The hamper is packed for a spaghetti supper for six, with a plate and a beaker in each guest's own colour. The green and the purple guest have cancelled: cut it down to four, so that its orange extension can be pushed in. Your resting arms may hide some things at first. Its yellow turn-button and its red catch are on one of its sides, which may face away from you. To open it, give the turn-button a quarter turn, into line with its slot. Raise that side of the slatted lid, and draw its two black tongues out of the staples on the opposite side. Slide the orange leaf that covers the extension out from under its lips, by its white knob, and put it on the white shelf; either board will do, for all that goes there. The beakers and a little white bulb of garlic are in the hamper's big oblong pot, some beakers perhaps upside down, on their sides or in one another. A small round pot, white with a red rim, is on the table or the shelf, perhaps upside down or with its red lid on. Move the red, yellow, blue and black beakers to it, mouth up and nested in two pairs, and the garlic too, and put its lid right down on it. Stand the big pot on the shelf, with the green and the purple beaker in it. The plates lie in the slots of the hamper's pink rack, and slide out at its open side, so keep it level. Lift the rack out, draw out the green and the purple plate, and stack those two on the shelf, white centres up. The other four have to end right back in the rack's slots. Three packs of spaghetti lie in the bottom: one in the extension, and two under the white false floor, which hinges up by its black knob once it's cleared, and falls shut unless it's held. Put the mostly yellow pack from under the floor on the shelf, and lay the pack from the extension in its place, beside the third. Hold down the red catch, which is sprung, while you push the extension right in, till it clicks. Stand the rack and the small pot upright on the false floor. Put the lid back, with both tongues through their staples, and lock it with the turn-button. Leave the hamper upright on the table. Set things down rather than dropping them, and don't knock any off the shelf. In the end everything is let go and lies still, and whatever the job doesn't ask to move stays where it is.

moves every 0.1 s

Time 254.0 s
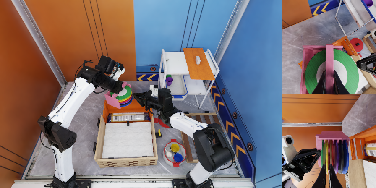C549 R487656390416510553508599494007 L470652396534583544586490451014

R497489505
R498489504
R498489504
R498489504
R499489504
R499491503
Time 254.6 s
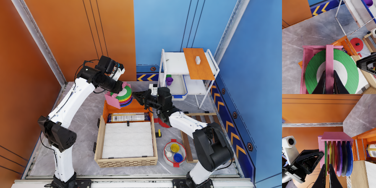C549 R487654391416509553507600494007 L470652396534583544586490451014

R500496502
hold
hold
hold
hold
